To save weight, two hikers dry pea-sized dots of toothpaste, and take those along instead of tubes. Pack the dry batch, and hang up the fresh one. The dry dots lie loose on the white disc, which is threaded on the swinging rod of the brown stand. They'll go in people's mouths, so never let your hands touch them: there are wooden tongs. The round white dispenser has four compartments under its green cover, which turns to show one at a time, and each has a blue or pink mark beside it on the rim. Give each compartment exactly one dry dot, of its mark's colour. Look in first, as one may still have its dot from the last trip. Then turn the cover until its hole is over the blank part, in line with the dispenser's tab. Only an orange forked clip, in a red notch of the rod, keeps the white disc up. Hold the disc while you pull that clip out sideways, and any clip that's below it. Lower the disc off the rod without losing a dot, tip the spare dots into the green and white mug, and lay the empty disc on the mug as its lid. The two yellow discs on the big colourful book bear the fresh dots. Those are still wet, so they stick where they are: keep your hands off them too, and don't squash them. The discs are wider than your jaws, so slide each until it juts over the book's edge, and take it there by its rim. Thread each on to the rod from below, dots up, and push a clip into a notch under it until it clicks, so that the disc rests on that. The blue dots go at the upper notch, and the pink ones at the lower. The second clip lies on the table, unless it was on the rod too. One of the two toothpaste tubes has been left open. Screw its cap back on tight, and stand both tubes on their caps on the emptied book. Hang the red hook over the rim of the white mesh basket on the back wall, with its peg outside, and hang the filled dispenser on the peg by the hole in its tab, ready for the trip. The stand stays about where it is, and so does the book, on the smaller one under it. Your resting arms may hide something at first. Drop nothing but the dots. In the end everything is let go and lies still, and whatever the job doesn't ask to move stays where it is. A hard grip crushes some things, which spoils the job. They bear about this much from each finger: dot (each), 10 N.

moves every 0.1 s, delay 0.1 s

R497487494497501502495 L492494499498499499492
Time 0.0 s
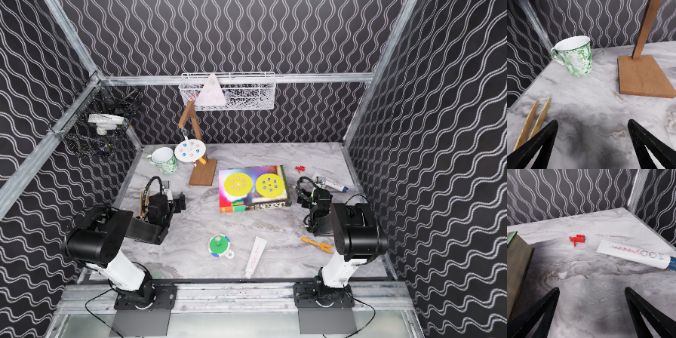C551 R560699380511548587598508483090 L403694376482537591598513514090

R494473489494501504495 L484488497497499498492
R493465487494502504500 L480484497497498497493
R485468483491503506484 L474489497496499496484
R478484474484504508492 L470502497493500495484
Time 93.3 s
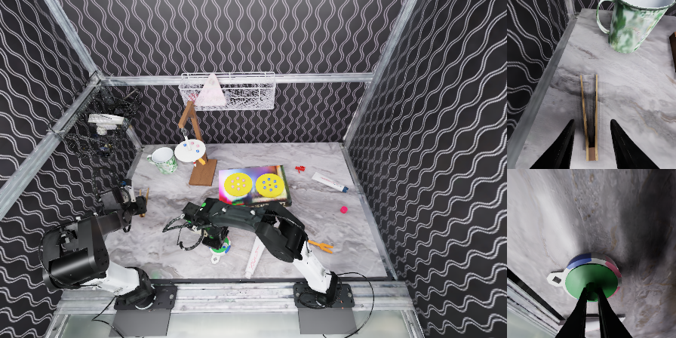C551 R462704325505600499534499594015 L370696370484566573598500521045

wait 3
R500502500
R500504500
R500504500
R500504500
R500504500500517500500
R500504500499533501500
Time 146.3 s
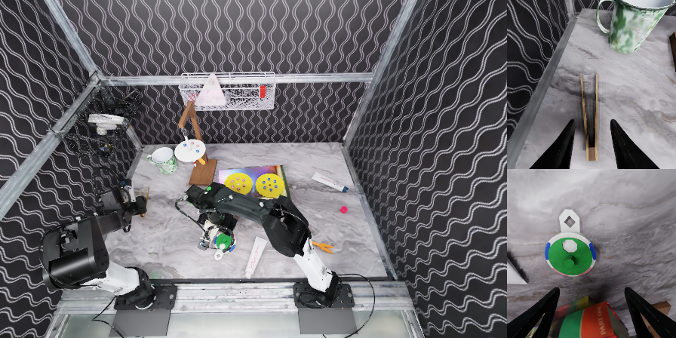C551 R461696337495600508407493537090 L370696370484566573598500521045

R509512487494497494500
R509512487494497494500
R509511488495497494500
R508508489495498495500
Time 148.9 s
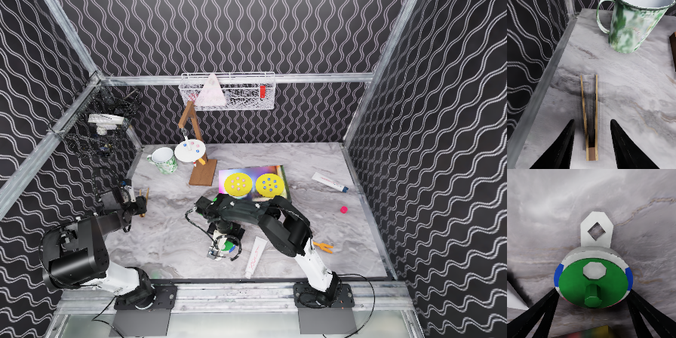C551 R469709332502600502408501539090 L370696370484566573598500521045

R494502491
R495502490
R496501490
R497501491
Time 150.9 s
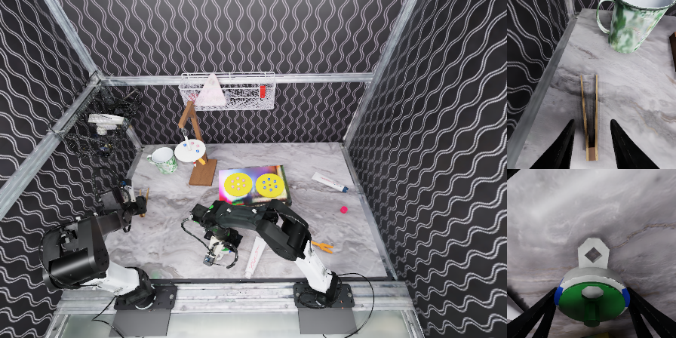C551 R466710327501600503409500541090 L370696370484566573598500521045

R500498500
hold
hold
R500501500499500500494
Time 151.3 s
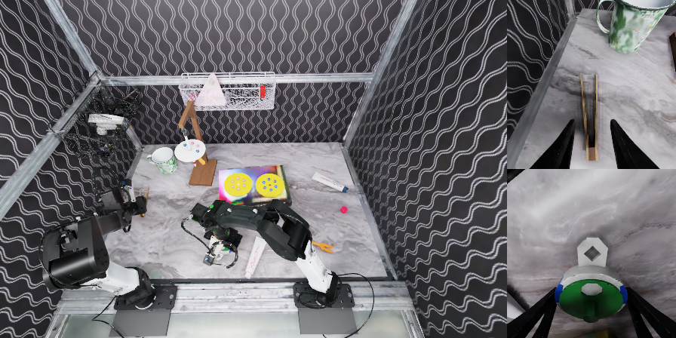C551 R466710327501600504409499541090 L370696370484566573598500521045

R500500500499500500494
R500500500499500500488
R500500500499500500488
R500500500499500500494
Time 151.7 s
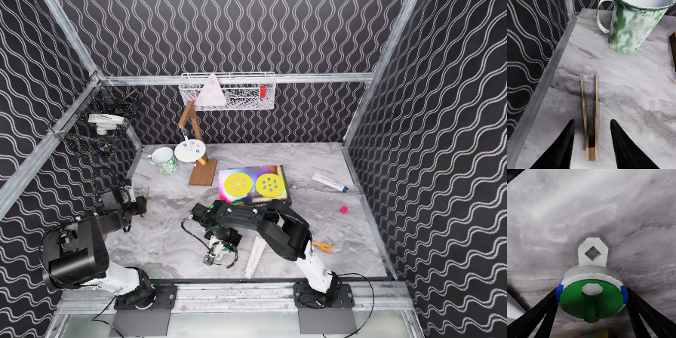C551 R466710327501600504409499541086 L370696370484566573598500521045

R500500500499500500494
R500486499499500500494
R500471499499499500504
R500460501499502501500
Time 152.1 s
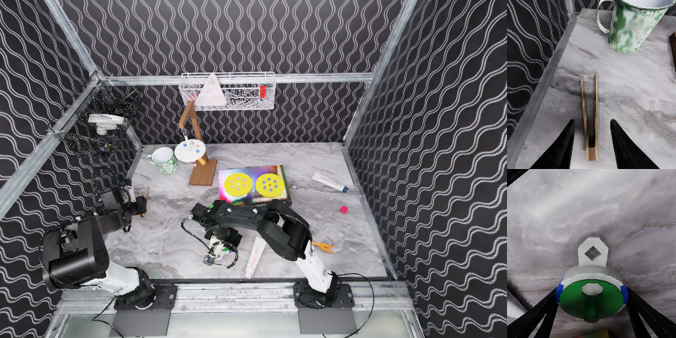C551 R467709327502600503409500541086 L370696370484566573598500521045

R500454504499505502500
R505457506496511503500
R510463508494517503500
R515469512492522504500
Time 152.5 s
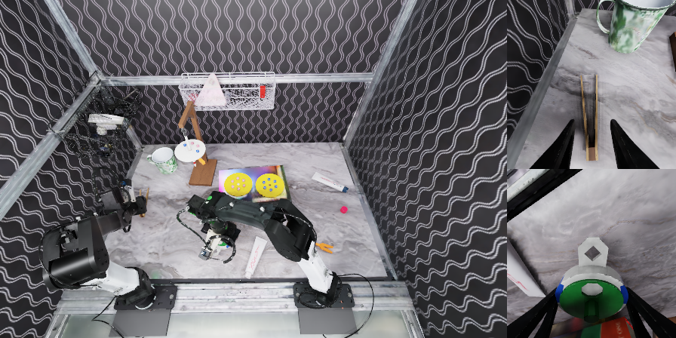C551 R466697329499600502411498545086 L370696370484566573598500521045

R514470512491525505500
R511469512491525507500
R508467512492526509500
R507467512492525510500
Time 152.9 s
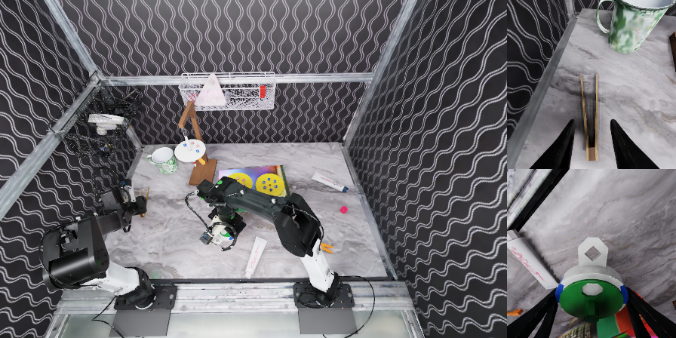C551 R471690334496600496424500565086 L370696370484566573598500521045

R506467513492525510500
R505468515492525511500
R504469516492525512500
R504470516493525513500
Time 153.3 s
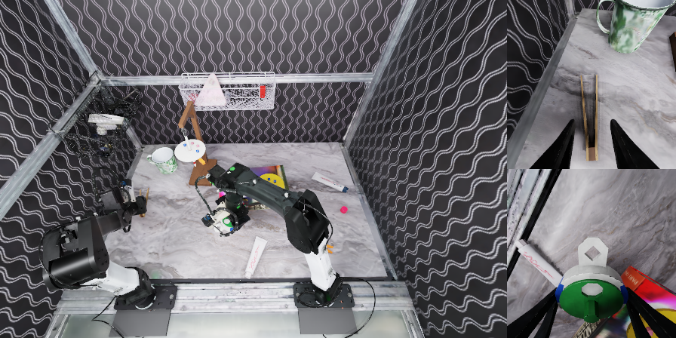C551 R475683340487599491443500582086 L370696370484566573598500521045

R503469517494525514500
R501469519495525516500
R500470521496525516500
R499472524497524517500
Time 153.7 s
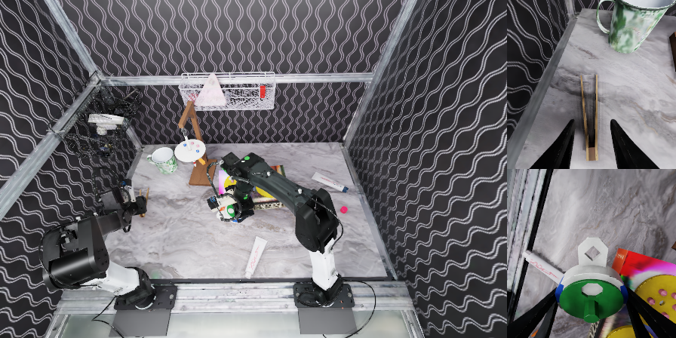C551 R479676345475596490465500594086 L370696370484566573598500521045

R499474525498524518500
R499475527498524518500
R499475528499523519500
R498474530501523519500
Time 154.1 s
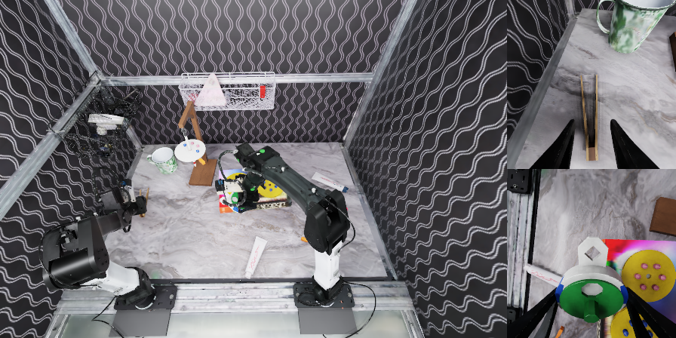C551 R482670352462592496489500599086 L370696370484566573598500521045

R498474531502523520500
R497473533503523520500
R497472536505523520500
R498471538507523520500
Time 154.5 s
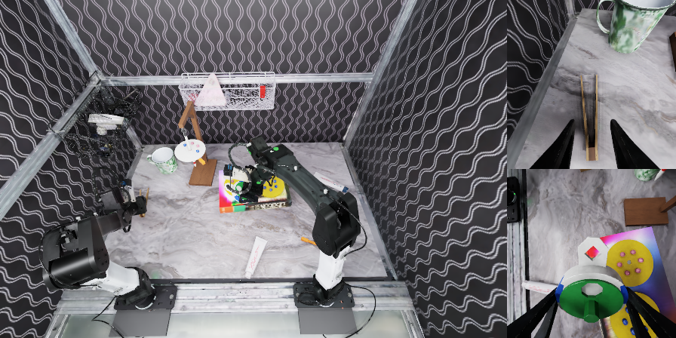C551 R485665360451587506513501599086 L370696370484566573598500521045

R499470539508523520500
R500467540509523520500
R500465542511523520500
R501465543512523520500
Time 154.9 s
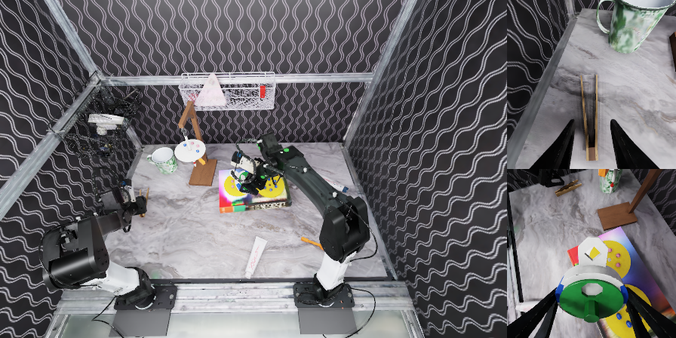C551 R488661368444580521536501593086 L370696370484566573598500521045

R502464544514523519500
R505463547515524518500
R507462548517525517500
R509460549518526516500
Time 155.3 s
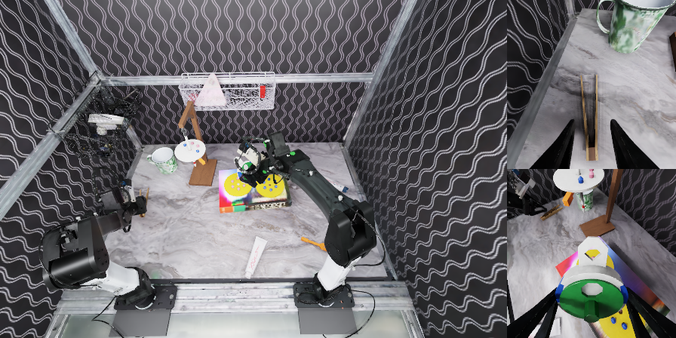C551 R490657377440571537555503583086 L370696370484566573598500521045

R511459549519527515500
R512457549520527514500
R514456549521528513500
R516455548521528513500
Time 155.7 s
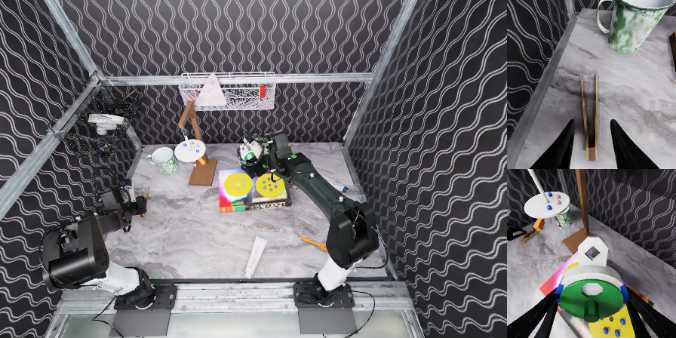C551 R493652388447561559575501566086 L370696370484566573598500521045

R516455548522528512500
R516456547522528511500
R517460546521529510500
R518463547521529509500
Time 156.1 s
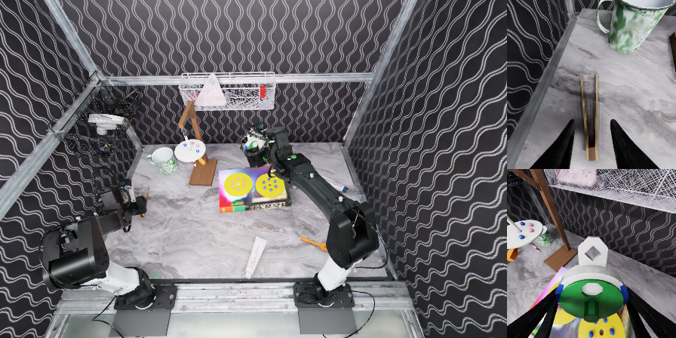C551 R499645397461550577589498546086 L370696370484566573598500521045

R516464546520529508500
R514460545522529508500
R514455543523529508500
R513455542522526508500
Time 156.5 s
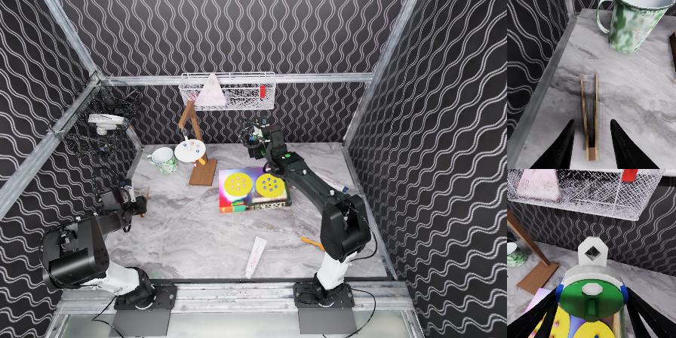C551 R503645406479544587597495525086 L370696370484566573598500521045

R512459540520522507500
R510463533518518507500
R507469529515512506500
R504472525513509506500
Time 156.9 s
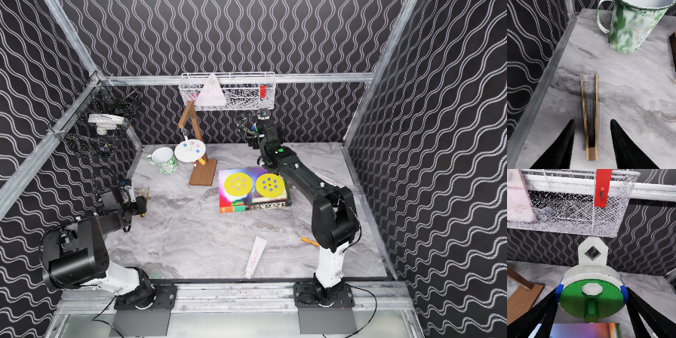C551 R505641416495536593600494508086 L370696370484566573598500521045

R502473524512506506500
R502475521511505506500
R502477520511505505500
R503479519510504505500
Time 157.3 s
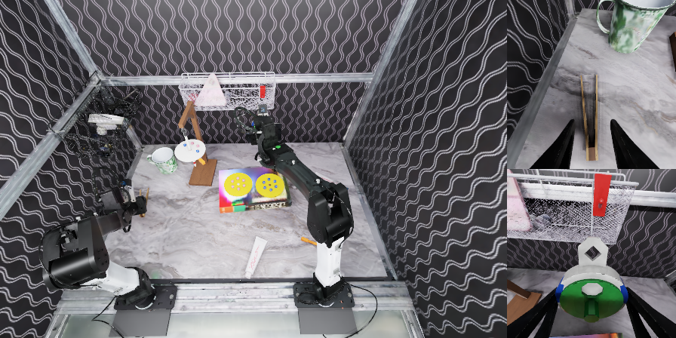C551 R504639420496533594600495506086 L370696370484566573598500521045

R504481520510504505500
R505481520509504505500
R504481517509504504500
R503481513509504504500
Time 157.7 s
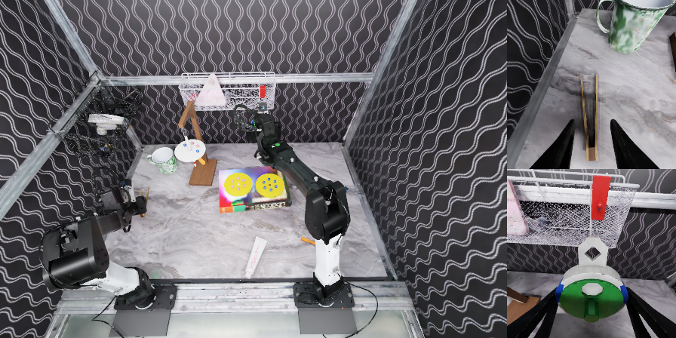C551 R504638423497532595600495505086 L370696370484566573598500521045

R502482510508503504500
R502483510508503504500
R502483510508503504500
R502483510509503504500
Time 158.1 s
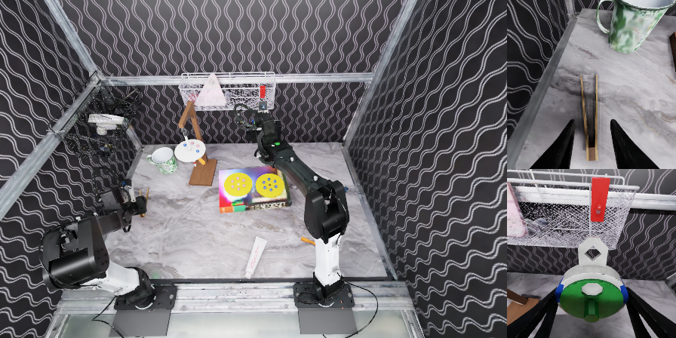C551 R504638423497532595600495504086 L370696370484566573598500521045

R502484509508503504500
R503485507508503504500
R503486505506502503500
R502488502505501502500
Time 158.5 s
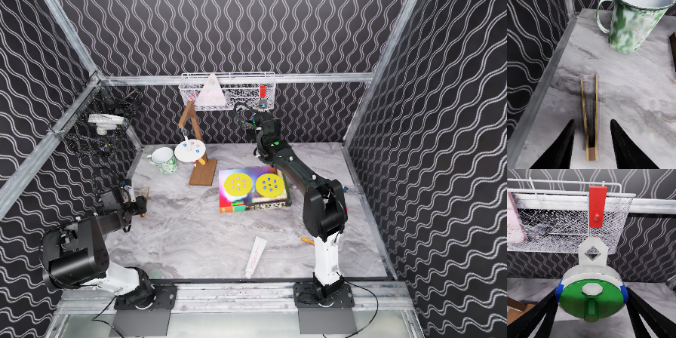C551 R504636425499528596600497502086 L370696370484566573598500521045

R501493501503501501500
R499497500
hold
R499502499
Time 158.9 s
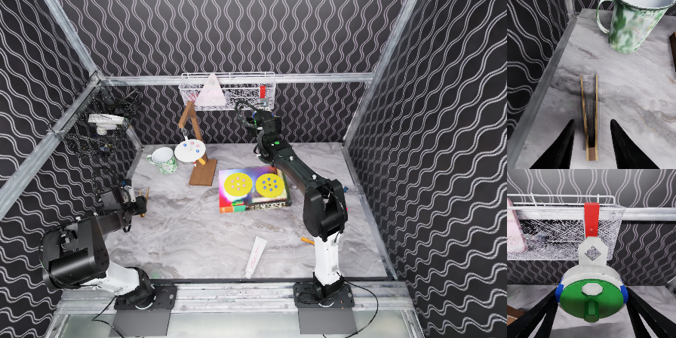C551 R505634426500524597600499501086 L370696370484566573598500521045

R498502499
R498502499
R498502499
R499502499
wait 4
R500497503
R500493506
R500489509
R499490509498499500500
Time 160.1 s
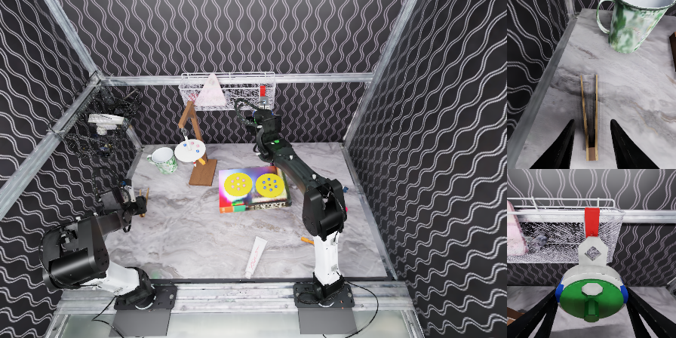C551 R505631427500523597600499501086 L370696370484566573598500521045

R500493510497499499500
R501495510496498499500
R501501507496498499500
R500506504496498499500
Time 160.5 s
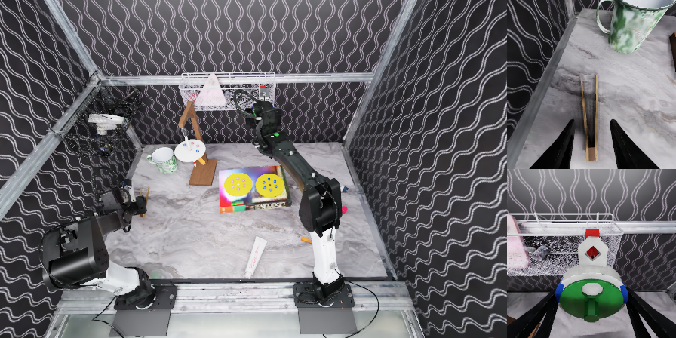C551 R505626430500522598600500500086 L370696370484566573598500521045

R499510501496498499500
R498509501497498499500
R498506501498498499500
R498506501
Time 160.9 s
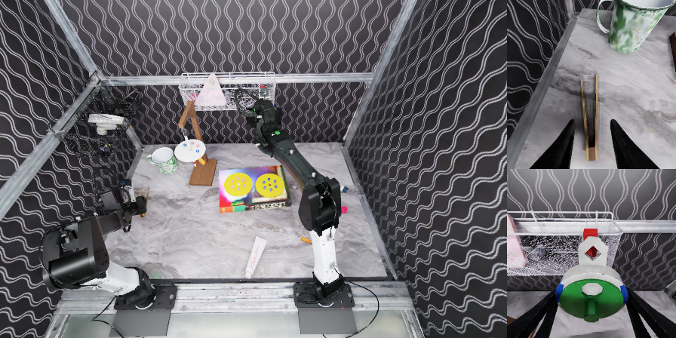C551 R505626430500524597600499500086 L370696370484566573598500521045

R499505501
R500504501
R501503501
hold
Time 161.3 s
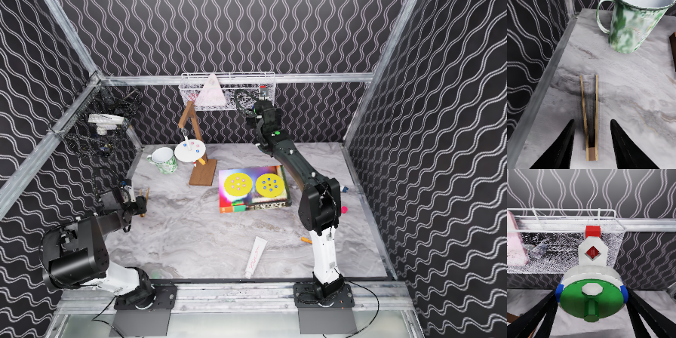C551 R505627431499525597600499501086 L370696370484566573598500521045

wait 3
R500501502
R500502504
R500502505
R501500506
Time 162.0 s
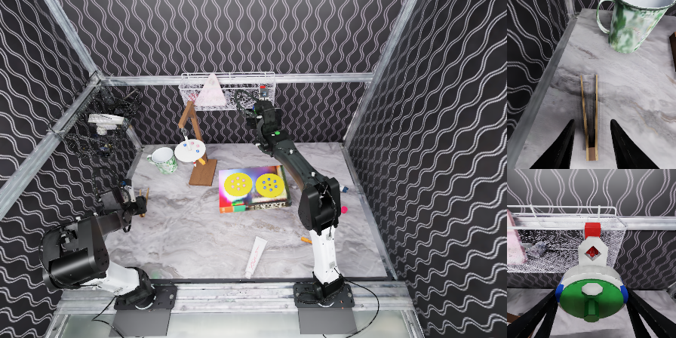C551 R505629431499526597600499501086 L370696370484566573598500521045

R501496505
R501494505
R501493503
R500494502
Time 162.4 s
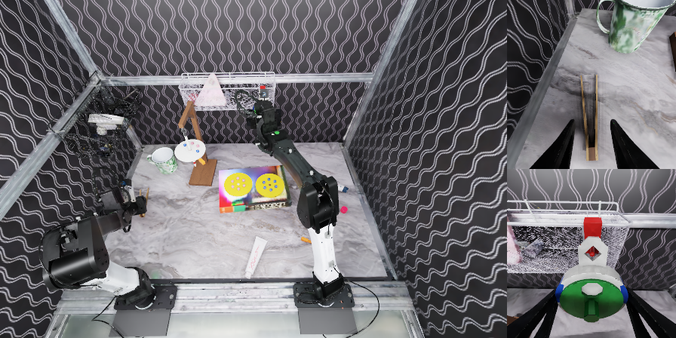C551 R505630433499526596600499501086 L370696370484566573598500521045

R500496500
R500498500
R500500500
R500502500
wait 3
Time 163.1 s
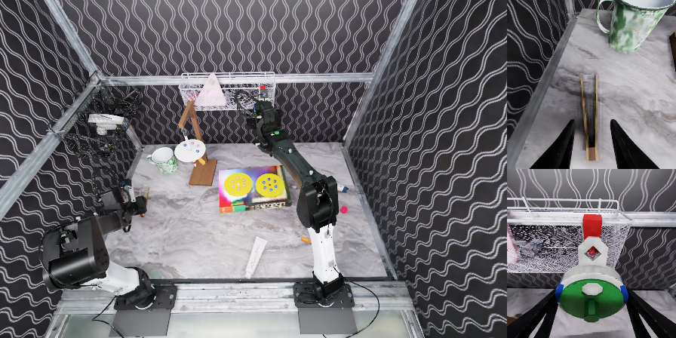C551 R505631433499527596600498501086 L370696370484566573598500521045

R500497500
R500497499
R500496499
R501496499
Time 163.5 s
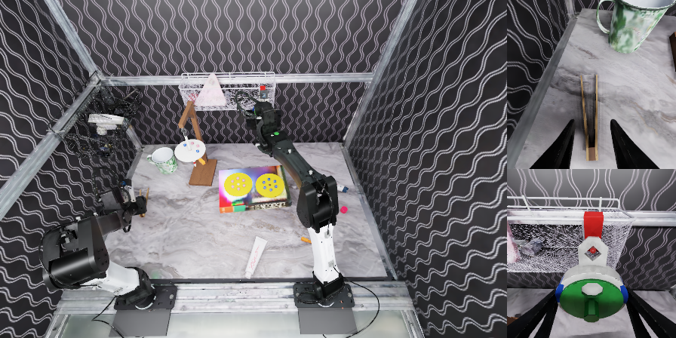C551 R505632434499526597600499502086 L370696370484566573598500521045

R501496499
R501496498
R501496498
R501496498
R501496498
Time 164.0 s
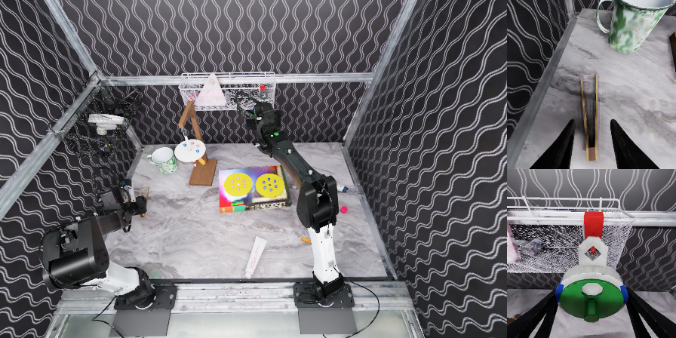C551 R505632434499526597600499502086 L370696370484566573598500521045

R501496498
R501496501502500500500
R501496504504500500500
R501496507506500500500
R501496510507500500500
R500497511508500499500
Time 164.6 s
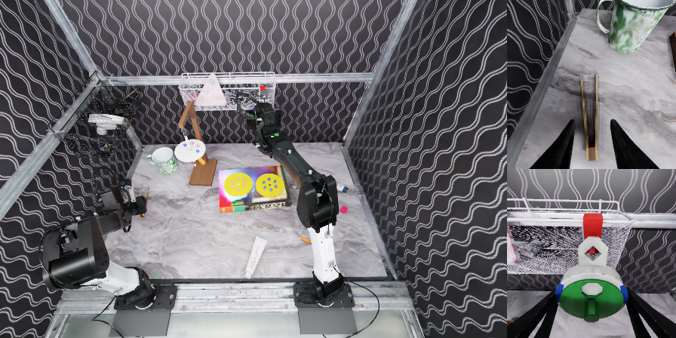C551 R505631434499523597600498502086 L370696370484566573598500521045

R500500513508500499500
R498506511505500499500
R498509509
R497513508
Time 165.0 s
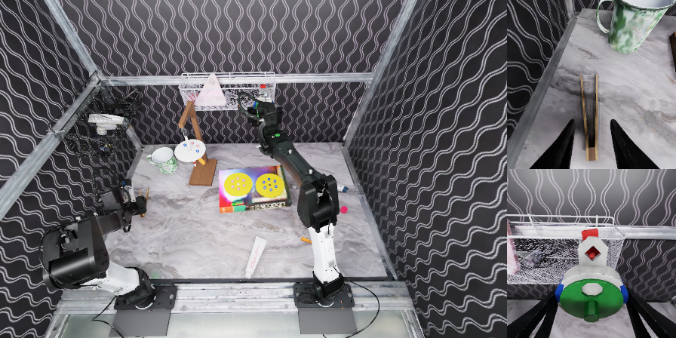C551 R506627436499515599600498501086 L370696370484566573598500521045

R497517508
R497518508
R497518508
R497517507498500499514
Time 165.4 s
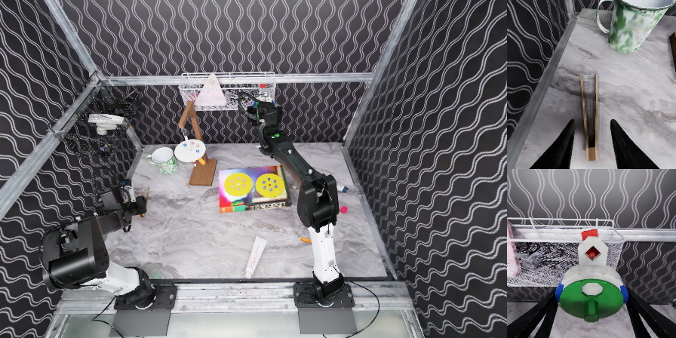C551 R506627436499513599600498501086 L370696370484566573598500521045

R498512505498500499505
R499503502
hold
R500502500
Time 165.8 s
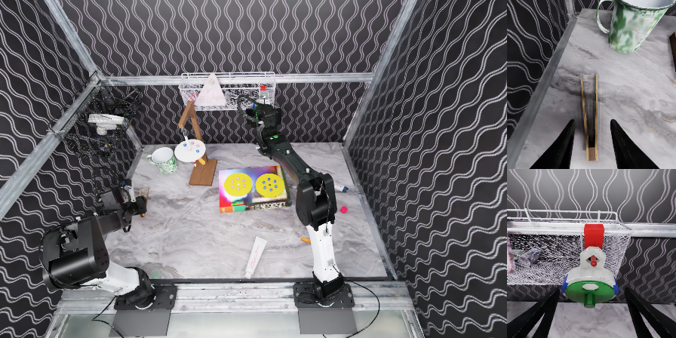C551 R505630438499514599600498501090 L370696370484566573598500521045

R500502500
R500503488
R500503476
R500502465
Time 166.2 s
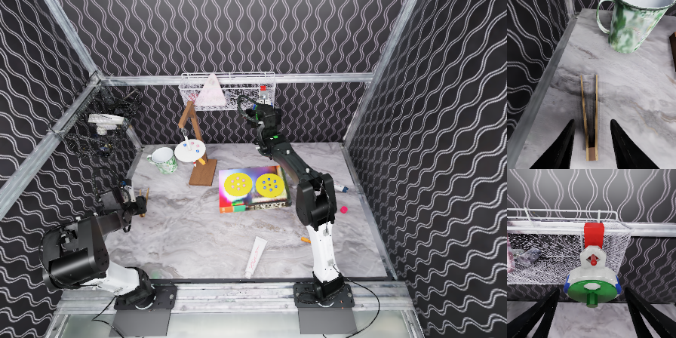C551 R505633437499516599600497501090 L370696370484566573598500521045

R501487458
R500472455505500503500
R499469455505501504500
R501484463497502504500
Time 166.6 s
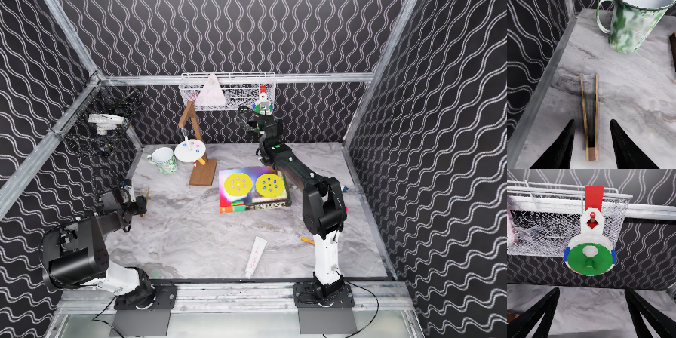C551 R506637427499521598600495503090 L370696370484566573598500521045

R504502470488503504500
R507520474480504503500
R508531474474504502500
R508530473472504502500
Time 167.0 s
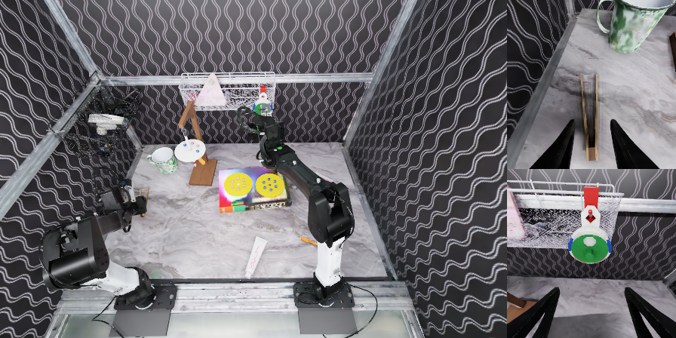C551 R507639420499531595600497502090 L370696370484566573598500521045

R508528472472504503500
R508533471471503503500
R508543470468503502500
R507551470466502501500
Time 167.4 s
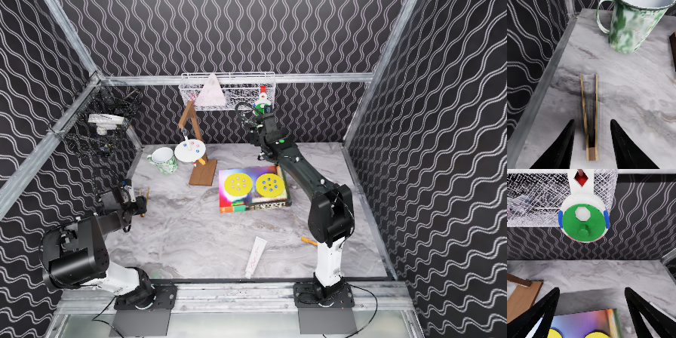C551 R509644415500552586600500500090 L370696370484566573598500521045

R508554470465503500500
R511554468465503500500
R511550466466504500500
R511547464466504501500
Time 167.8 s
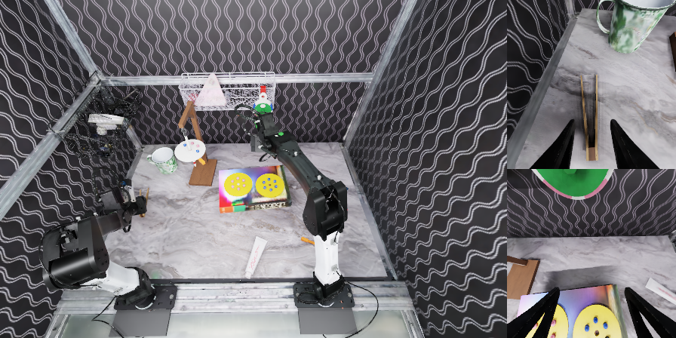C551 R510656409501574567600500499090 L370696370484566573598500521045

R511545464466504501500
R510543464467504501500
R510540465470503500500
R508534467474503500500
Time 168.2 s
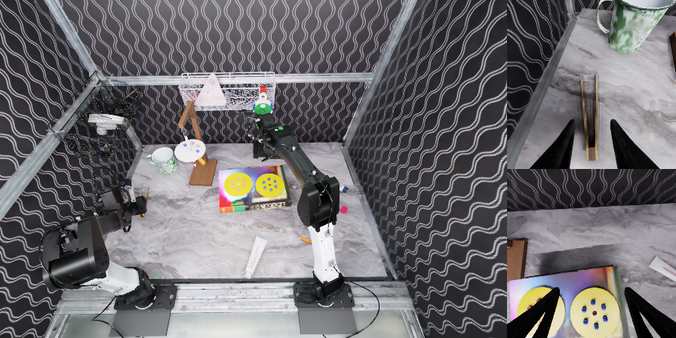C551 R512667404501590544600501496090 L370696370484566573598500521045

R506528472480502499500
R505522478486502499500
R504518482490502499500
R504517485492502499500
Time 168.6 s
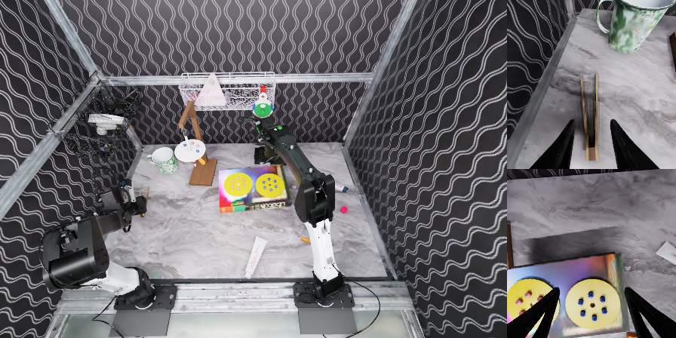C551 R513674400501595530600500495090 L370696370484566573598500521045

R505518486493502499500
R504515489494502499500
R504513491496502499500
R503509492497502500500
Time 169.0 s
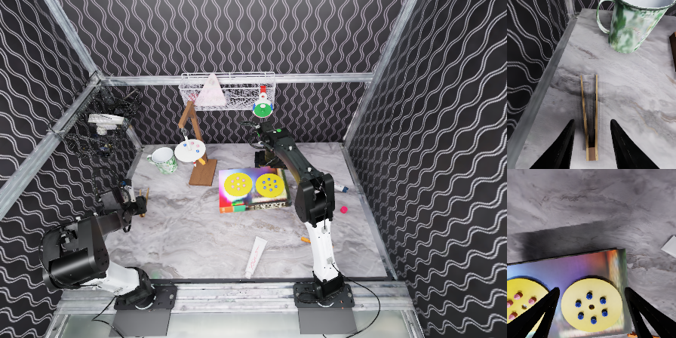C551 R513678398502597526600500495090 L370696370484566573598500521045

R503509491496502499500
R503503492497502500500
R503501492498502500500
R504501492497502499500
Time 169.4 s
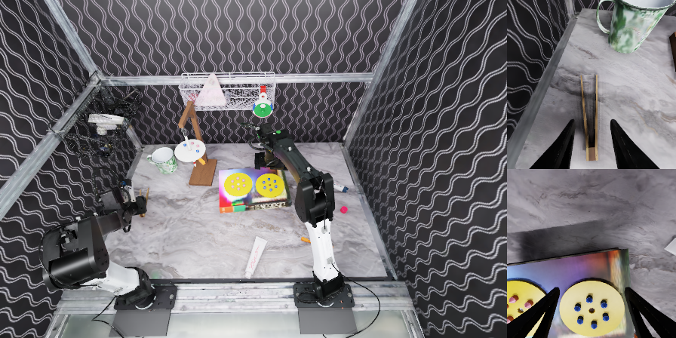C551 R513680398501597525600500495090 L370696370484566573598500521045

R504501491497502499500
R504500491497502499500
R504500491497502499500
R504500492497501499500
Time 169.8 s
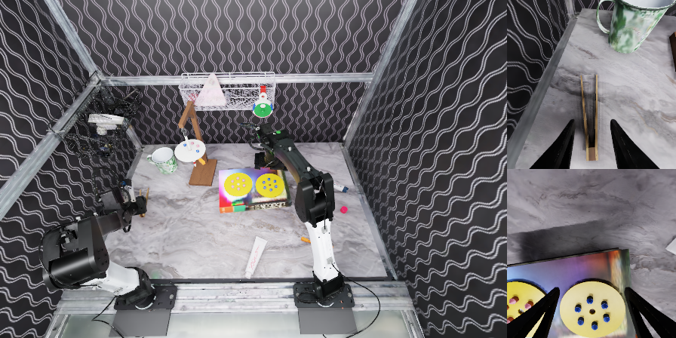C551 R513681398501597525600500494090 L370696370484566573598500521045

R503498494
R502497496
R501496498
R501496500
